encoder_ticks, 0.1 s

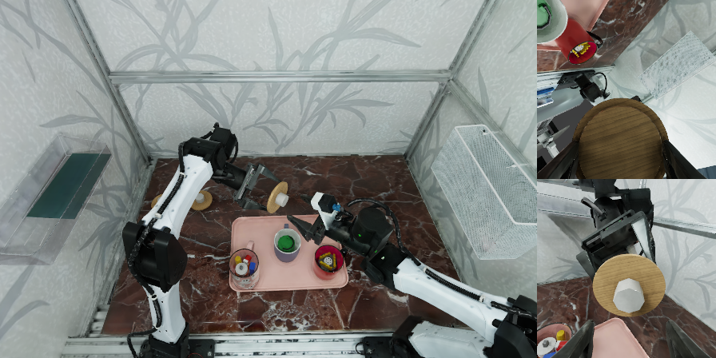R joints 38 67 38 29 -16 -9, 282 -24 291, 57 82 -3, 81 -57 14, 61. L joints -16 110 114 -80 63 -63, 323 44 297, -19 -88 -44, 67 -44 60, 75. Camera -116 57 889, 64 -1 -77, -1 -100 0
2478,2810,2477,2375,1861,1945,61,1861,3300,3346,1142,2761,1329,75

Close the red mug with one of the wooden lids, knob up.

2478,2810,2477,2375,1861,1945,62,1860,3309,3353,1142,2757,1336,35
